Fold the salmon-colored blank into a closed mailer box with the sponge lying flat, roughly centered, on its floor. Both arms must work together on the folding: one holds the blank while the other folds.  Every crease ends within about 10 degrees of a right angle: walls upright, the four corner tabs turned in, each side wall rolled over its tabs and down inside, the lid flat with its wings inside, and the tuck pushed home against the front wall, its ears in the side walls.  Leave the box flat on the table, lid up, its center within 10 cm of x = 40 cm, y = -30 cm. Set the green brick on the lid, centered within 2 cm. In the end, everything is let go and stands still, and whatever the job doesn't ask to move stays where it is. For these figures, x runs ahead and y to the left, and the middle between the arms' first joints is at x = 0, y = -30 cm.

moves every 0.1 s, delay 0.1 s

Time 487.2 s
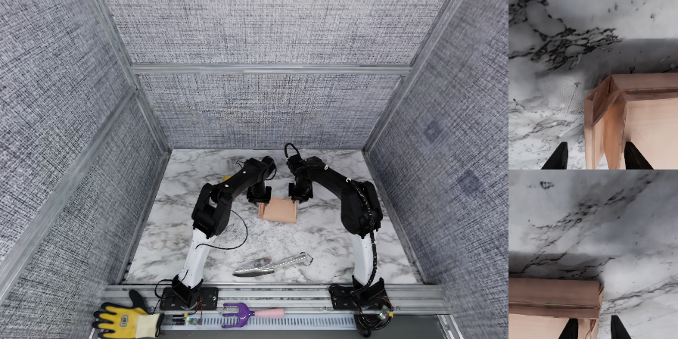C550 R548711374496600500599504490025 L508711372512599498598488486044

L501505499
L500504498
L499504498
L499504498
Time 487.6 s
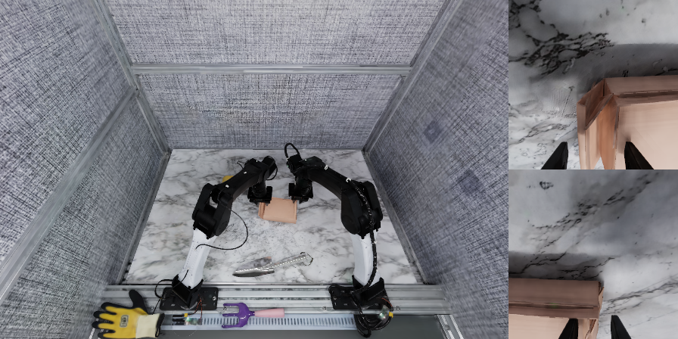C550 R548711374497600499599503490025 L509711372513599498598487486044

L499504498
L499504498
L499504498
L499504498
L499504498
L499504498
R500498500 L499503498
R501498500 L499503498
R503498500500500500491 L499503498
R503497500500500500491 L499503498
R503497500500500500490 L499503498
R504497499500500500494 L499503498
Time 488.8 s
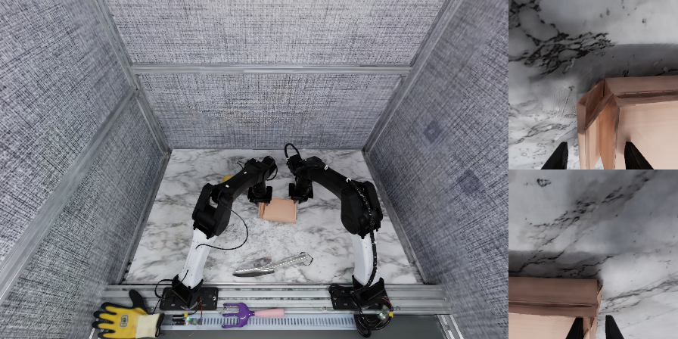C550 R548711374497600499599503490015 L509711372513599498598487486044

R504497499 L499503498
R503497500 L499503498
R503498500 L499503498
R503498500 L499503498
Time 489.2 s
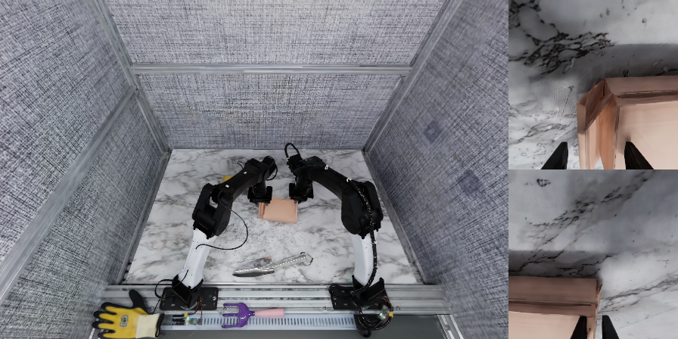C550 R549710374497600499599503490012 L509711372513599498598487487044

R503498500 L499503498
R502499500 L499503498
L498503498
L498503498
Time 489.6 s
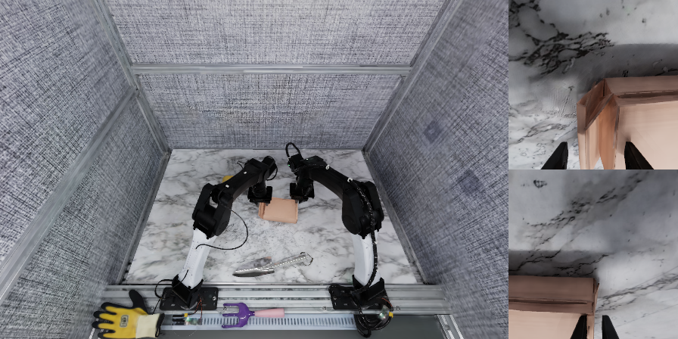C550 R549710374497600499599503490012 L509711372513599498598487487044

L499503498
L499503498
L498503498
L498503498
L498503498
L498503498
L498503498
L498503498
L498503498
L498503498
L498503498
L498503499
L498503499
L498503499
L499503499
L499503499
L499503499
L499503499
L499503499
L499503499
L499503499
L499503499
L499503499
L499503499
L498503499
L498503499
L499503499
L499503499
L498503499
L498503499
L499503499
L499503499
R501500500 L498503499
R502500499 L498503499
L498503499
L498503499
R501496500 L498503499
R501492500 L498503499
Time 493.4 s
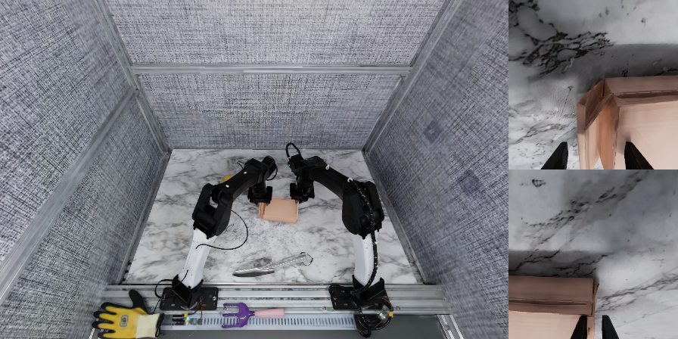C550 R550710374497600499599503490012 L509711372513599498598487487044

R502487499 L498503499
R502483499 L498503499
R506483496501501508500 L498503499
R509485493502503515500 L498503499
R513492490503503520495 L498503499
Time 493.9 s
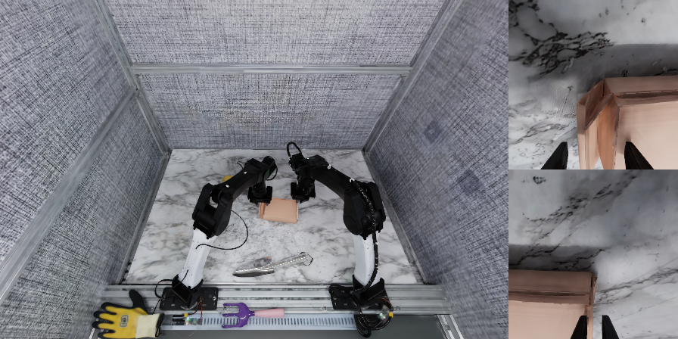C550 R552707372493600499599507488012 L509711372513599498598487487044

R510499492503501522495 L498503499
R499502499503499517500 L498503499
R491506503504497515496 L498503499
R488507504504497514500 L498503499
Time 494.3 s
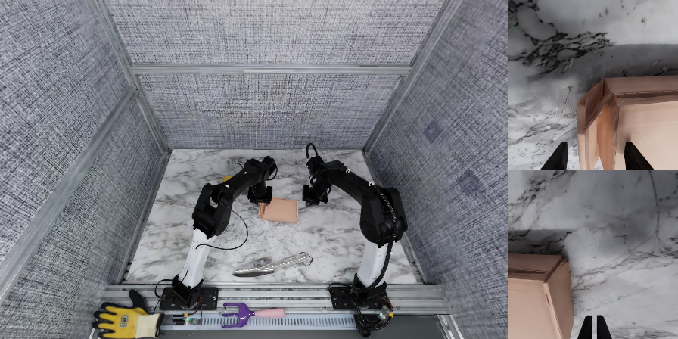C550 R558708369480598501597520484000 L509711372513599498598487487044

R489506501503497512500 L498503499
R488503503503498509500 L498503499
R488501506503499507500 L498503499
R487502506502499505500 L498503499
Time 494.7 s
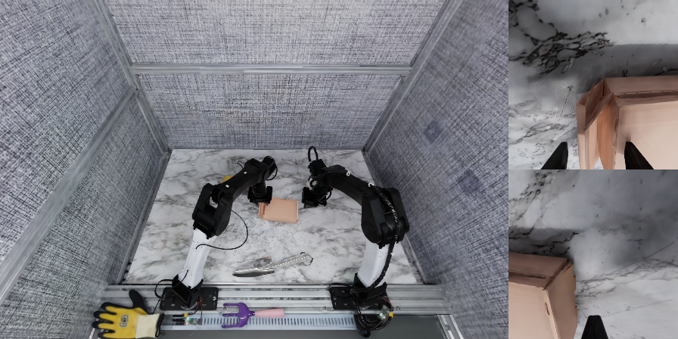C550 R556711369473596502595527486000 L509711372513599498598487487044

R489501503501499504500 L498502499
R489503503501499504500 L498503499
R487504502500499504500 L498503499
R487504501499500504500 L498503499
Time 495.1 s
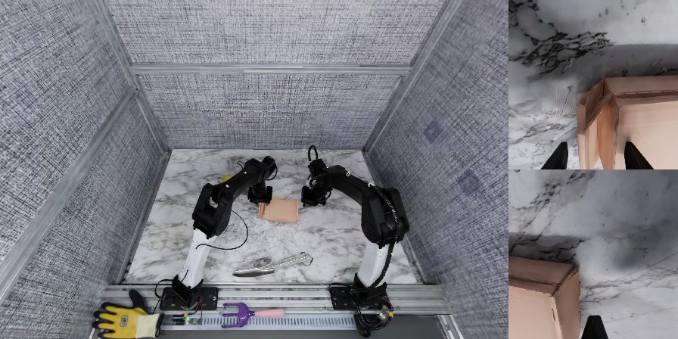C550 R556711370473596504595528487000 L509711372513599498598487487044

R488504500499500503500 L498503499
R490504500498500503500 L498503499
R491505500498500503500 L498503499
R492505500498500503500 L498503499
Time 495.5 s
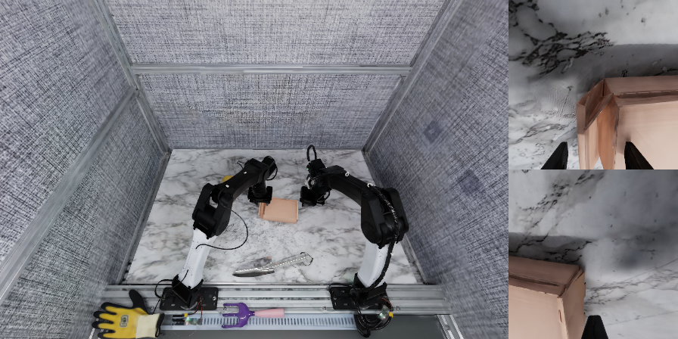C550 R555711370472596505595528487000 L509711372513599498598487487044

R492504500498500503500 L498503499
R493505500 L498503499
R495505500 L498503499
R497504500 L498503499
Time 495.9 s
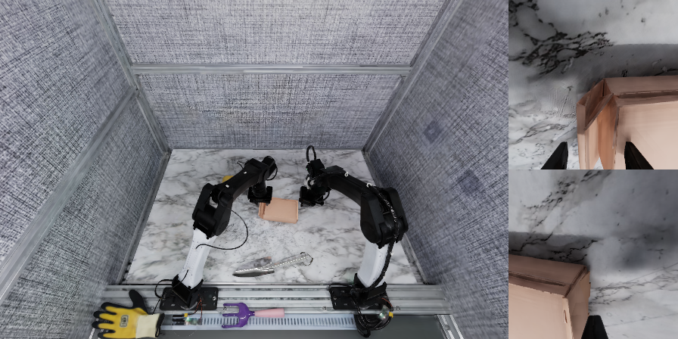C550 R553711370470595503594530487000 L509711372513599498598486487044

R499501501 L498503499
L498503499
L498503499
L498502499
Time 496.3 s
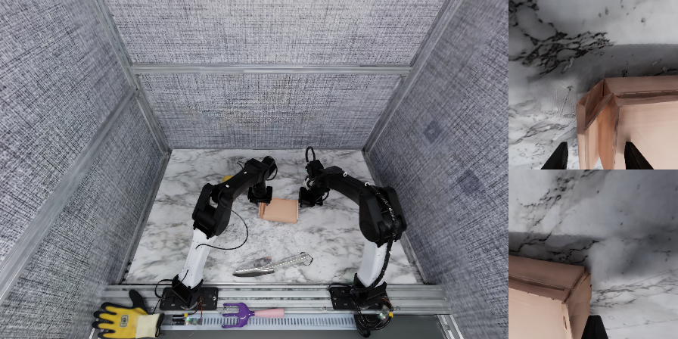C550 R553712370469595503594531486000 L509711372513599498598486487044

L498503499
L498503499
L498503499
L498503499
L498503499
L498502499
L498503499
R498502500 L498502499
R495503501 L498503499
R494505501 L498503499
R493506501 L498503499
R496507501 L498503499
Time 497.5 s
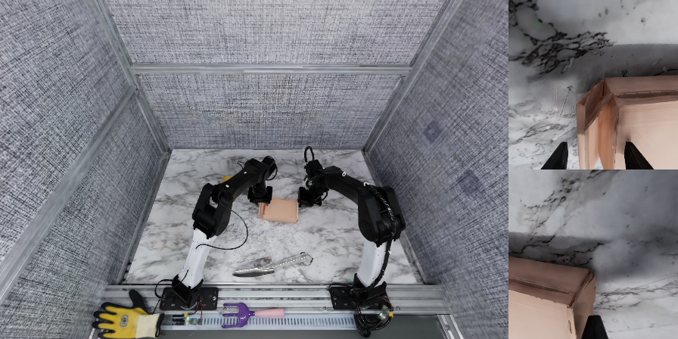C550 R551713370469595503594531487000 L509711372513599498598486487044

R497508501 L498503499
R499509500 L498503499
R499511499 L498503499
R500512497 L498503499
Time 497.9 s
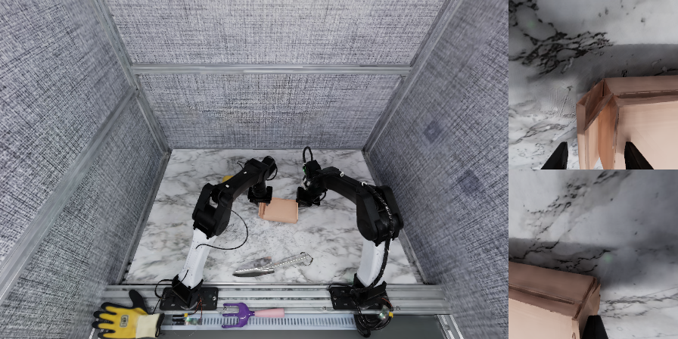C550 R550714371469595504594531487000 L509711372513599498598486487044

R500514496 L498502499
R500514495 L498503499
R500513495 L498502499
R500511494 L498503499
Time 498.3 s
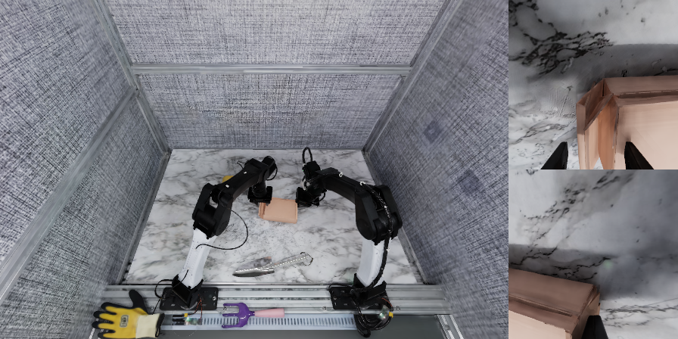C550 R550715372469595504594532487000 L509711372513599498598486487044

R501509494 L498503499
R501508494 L498503499
R501508494 L498502499
R501508494 L498502499
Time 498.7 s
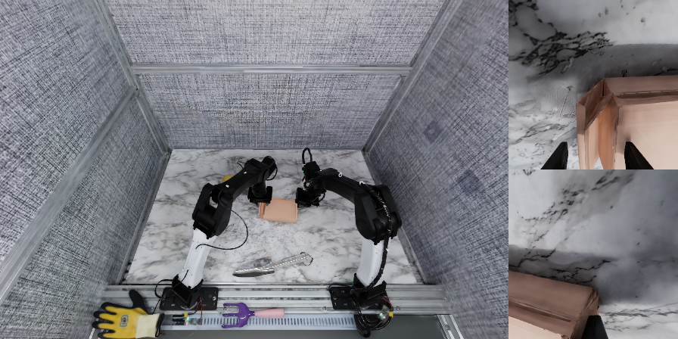C550 R550716372469595504594532487000 L509711372514599498598486487044

R501506494 L498503499
R501504497 L498502500
R501502499 L498502500
L498503499
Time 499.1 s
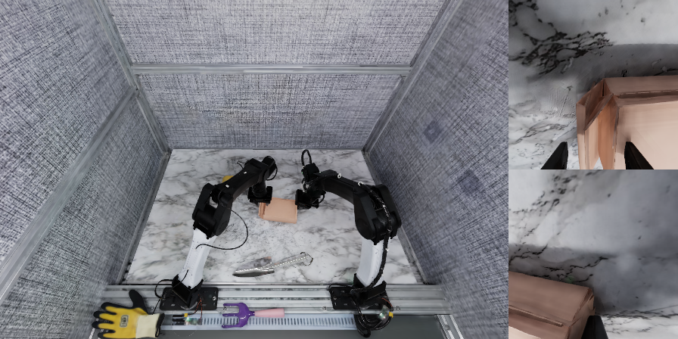C550 R550718370469595503594531487000 L509711372514599498598486487044

L498502500
L498502500
L498503499
L498503500
L498503500
L498503499
R504498499501499506500 L498502499
R508496499502499512500 L498503499
R508491498502499517500 L498503499
R509486500504499520500 L498502499
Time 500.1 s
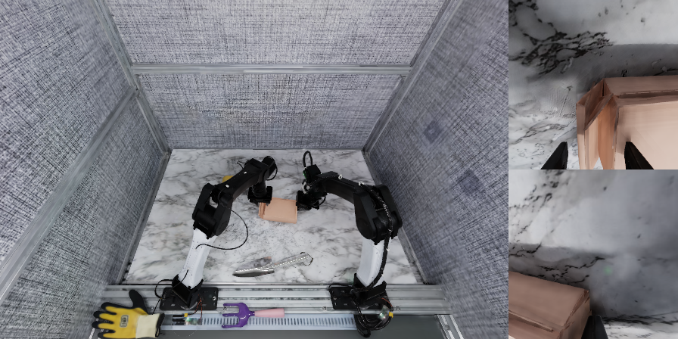C550 R551719370461592503591539486000 L509711372514599498598486487044

R503487500504498514500 L498503499
R496488501504497509500 L498502499
R491490502504497505500 L498503499
R489492503504497504500 L498503499
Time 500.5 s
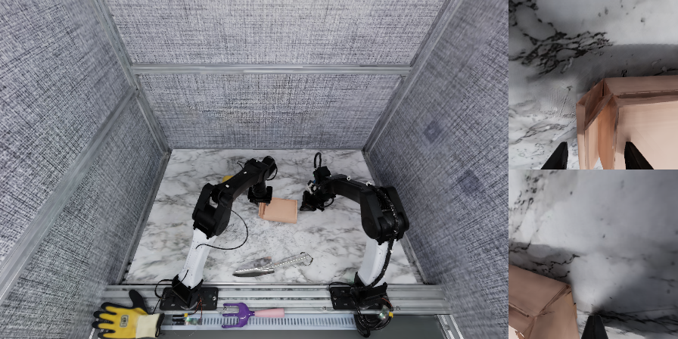C550 R554719370454589504587546485000 L509711372514599498598486487044

R489492502503497504500 L498503499
R490494502503498504500 L498502499
R491495502502498504500 L498503499
R491496502502499504500 L498503499
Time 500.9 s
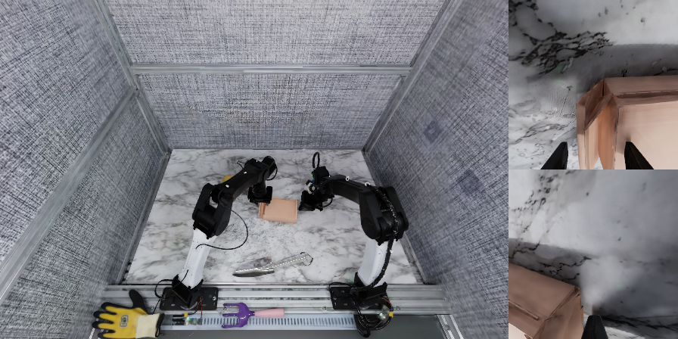C550 R552719370453588505587547487000 L509711372514599498598486487044

R490497501501499504500 L498503499
R491497501501499503500 L498502499
R493497500500499503500 L498502499
R495497500500499503500 L498502499
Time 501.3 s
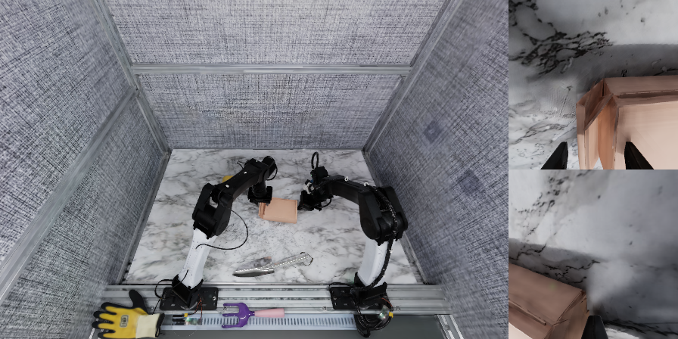C550 R551719370453588506587547488000 L509711372514599498598486487044

R495497500500499503500 L498503499
R496497500500499503500 L498503500
R496497500500499503500 L498502500
R496497500 L498502499
R497497501 L498502500
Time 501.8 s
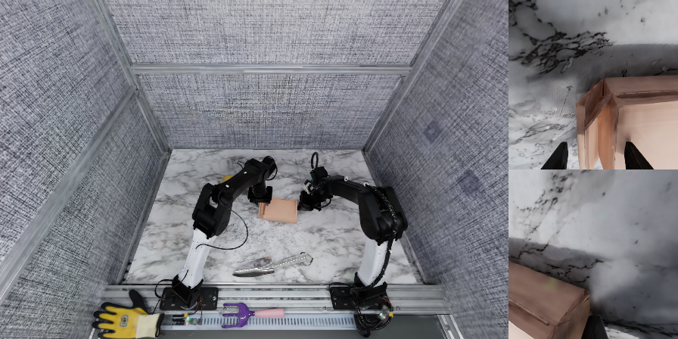C550 R550719370452587505587549488000 L509711372514599498598486487044

R498498501 L498502500
R498498501 L498502500
R498498501 L498502500
R498498501 L498502500
R498498501 L498502500
R499498501 L498503500
R499498501 L498503500
R499498501 L498502500
R499498501 L498503500
R499498501 L498502500
R502496501 L498502500
R506493500 L498502500
R508482499500500498500 L498503500
